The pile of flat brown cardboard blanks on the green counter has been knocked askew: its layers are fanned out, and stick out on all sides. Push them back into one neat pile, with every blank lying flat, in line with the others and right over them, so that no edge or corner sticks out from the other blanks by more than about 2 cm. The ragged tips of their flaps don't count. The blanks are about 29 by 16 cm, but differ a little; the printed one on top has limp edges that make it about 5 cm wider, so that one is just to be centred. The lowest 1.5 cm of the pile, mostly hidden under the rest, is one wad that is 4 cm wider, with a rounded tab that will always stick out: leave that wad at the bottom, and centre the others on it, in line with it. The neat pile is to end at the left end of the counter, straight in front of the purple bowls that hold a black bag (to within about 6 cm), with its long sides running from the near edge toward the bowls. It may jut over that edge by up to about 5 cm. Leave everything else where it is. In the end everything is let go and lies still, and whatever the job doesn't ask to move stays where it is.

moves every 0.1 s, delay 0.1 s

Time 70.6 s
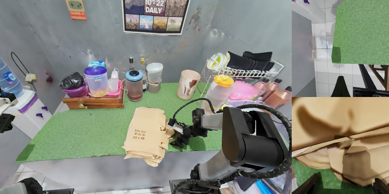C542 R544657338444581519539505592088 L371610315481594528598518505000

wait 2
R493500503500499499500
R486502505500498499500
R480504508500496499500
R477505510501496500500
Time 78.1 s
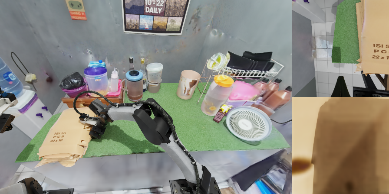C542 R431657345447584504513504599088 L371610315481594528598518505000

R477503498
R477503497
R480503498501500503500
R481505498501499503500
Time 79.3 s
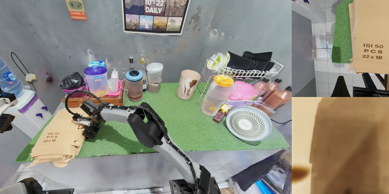C542 R423657344448585504514504599088 L371610315481594528598518505000

R500500500500500500500
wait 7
R514495501 L509504500500500500538
R528490502 L518509501500500500538
R527490501 L516509500500499500524
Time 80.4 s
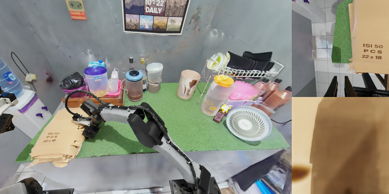C542 R423657344447585504513504599088 L372610315481594528598519504025

R536485505 L519512498500498500519
R541480510 L521514499501496500518
R541479512 L520514499500497500509
R544475515 L522514503499496499492
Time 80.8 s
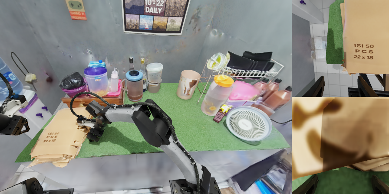C542 R432657340448586500512507599088 L380613315482594528598518502055

R542471515503501501500 L522513506499495499492
R546468511504500501500 L526516508497495499500
R545464511505500502500 L527518510495494498484
R546464510505500502500 L525518513494492498484
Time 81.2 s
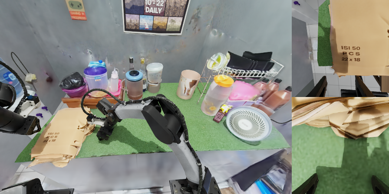C542 R445654341451587499513509599088 L389616318484595527599517499044

R547467508505500501500 L524518515493492498492
R537473508504500501500 L516512511496492499500
R539475506504500500500 L516509512496492499484
R542477504504500499500 L518506515497492499484
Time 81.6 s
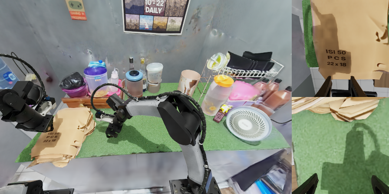C542 R455647341450586500514507599088 L398622321486597518599514499032

R551477501503500498500 L524508519495494499492
R542478503503500498500 L518508513496494499500
R542477502503500498500 L517508511496494500490
R544480499503500498500 L518508510495494500490
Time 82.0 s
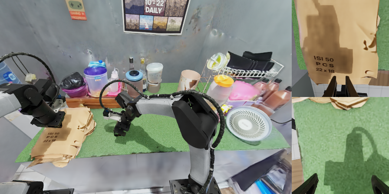C542 R467642341450587502514506599088 L406625327488599512599512502014

R553481496502500497500 L523511513494496499500
R544482499502500497500 L517510509495496500500
R543481499502500497500 L517511504495496500496
R545483496502499497500 L519511503495496499500
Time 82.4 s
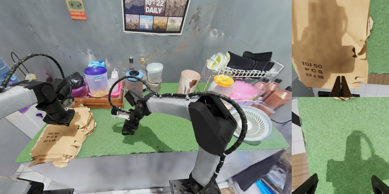C542 R478637340451587503514505599088 L412628331489599507599511503002

R554484492501499496500 L523514504495496499500
R545485494501500497500 L518513502495496499500
R544484493501499496500 L521517501495496500500
R546486491501499496500 L524521501495497500500
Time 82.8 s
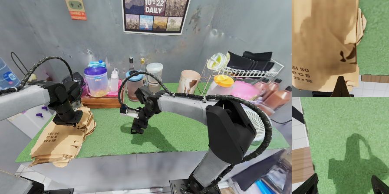C542 R489633339452588504515504599088 L419632332489599502599511503000

R554486489500499495500 L530527502495497500500
R544488490500499496500 L522521501496497499500
R542488489500498496505 L519525500497496499500
R542490487500498496500 L517528500497496499500
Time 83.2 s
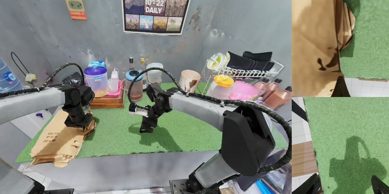C542 R500629338454589504515503599089 L427639333489599497599511503000

R545490486499499496500 L517533498496497500500
R534491488500499496500 L512528494495498501500
R525494488499498497500 L503526493496498500500
R520497489499498497500 L498523494498498499500
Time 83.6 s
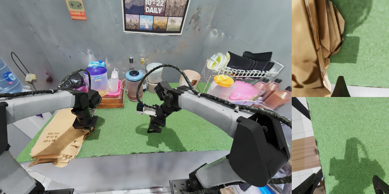C542 R509626337455589505515502599092 L432646334490599496599510504000

R520497491 L496524493497498499500
R519496492 L496523493497498499500
R518495492 L495521494497499499500
R515497493 L495516493497499500500
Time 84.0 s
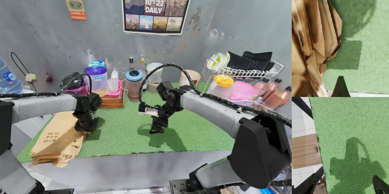C542 R511625336456590504514503599092 L433651334492600496600508504000

R514498493 L494514493497499500500
R512498493 L493514492497500500500
R512498493 L491515491496500500500
R512498494 L490513490496500500500
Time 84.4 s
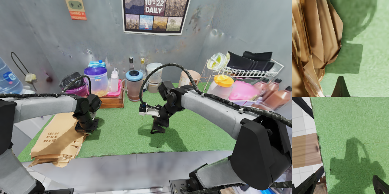C542 R512625336456590503513503599092 L432654335493600497600507505000

R511498494 L490511491496500501500
R509498495 L492509491496500501500
R506500496 L493508491496500501500
R504501498 L494508490496500501500
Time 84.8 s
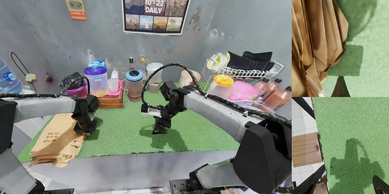C542 R514624335456590504514503599092 L431655335494600497600506506000

R502502500 L494508489496500501500
L495508489496500501500
L495507489496500501500
L496505492497500501540
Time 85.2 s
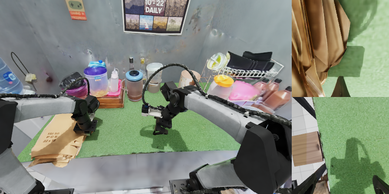C542 R515625334457590503514503599092 L430656334494600496600507506000

L497503495498500501540
L498502497498500501540
L499501497499500501540
L496501497499500502540
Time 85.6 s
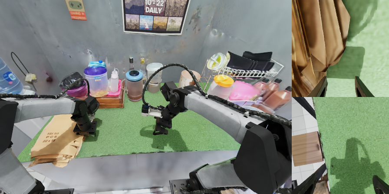C542 R515625334457590503514503599092 L431656333496600495600504505056

L491501497499500505527
L490501497499499505511
L490501497499499505500
L490501497499499505500
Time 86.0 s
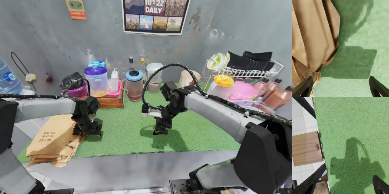C542 R515625334457590503514503599092 L432656333498600495600503505091

L490501497499499505500
L491501498499499505500
L493500498499500504500
L494500498
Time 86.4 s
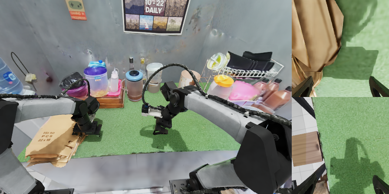C542 R515625334457590504514503599092 L431657333495600494600505505091

L496501498
L496500499
L497500499
L497500499
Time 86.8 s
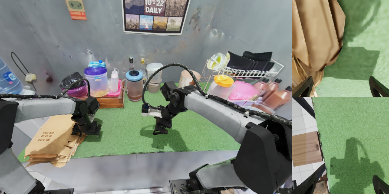C542 R515625334457590504514503599092 L430657333494600494600507504091

hold
hold
hold
hold
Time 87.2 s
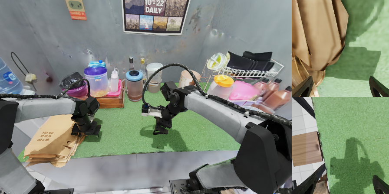C542 R515625334457590504514503599092 L429657332492600494600508505091

hold
L514494501
L528487502
L530486502
L528469500504500496500
L525454499508499493500
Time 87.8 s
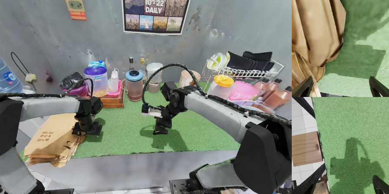C542 R515625334457590503514503599092 L431655331486599491599515504092

L523436496513500492500
L525421496518501491500
L522419493519501491500
L516423489517501491500
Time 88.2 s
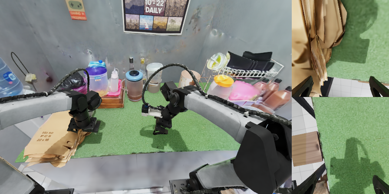C542 R515625334457590503514503599092 L431639329484599501599516505092

L498434487514501492500
L482441486512501492500
L475453488510502492500
L474461492509504492500
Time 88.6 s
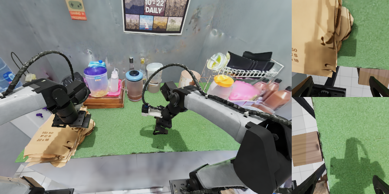C542 R515625334457590503514503599092 L425621325484598512598515510092

L480467495509506492500
L495475500508508491500
L494477502509508490500
L490478504511509490500
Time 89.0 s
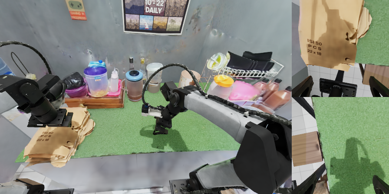C542 R515625334457590503514503599092 L411614321481597513598517512092

L482477504512508489500
L495480506512509489500
L496484508511511489500
L493486510512512489500
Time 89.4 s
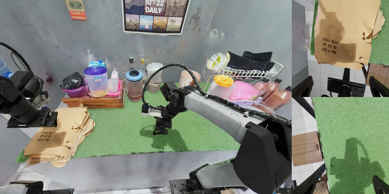C542 R515625334457590503514503599092 L400611318482597515598516514092

L483485510513510489500
L494485512514511490500
L495485515515513491500
L491485517516513491500
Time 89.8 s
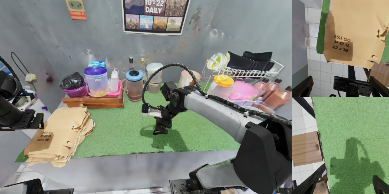C542 R515625334457590503514503599092 L389610315484598513598514515092

L479484517517511491500
L489483521517512493500
L492482526518514494500
L493480529519514495500
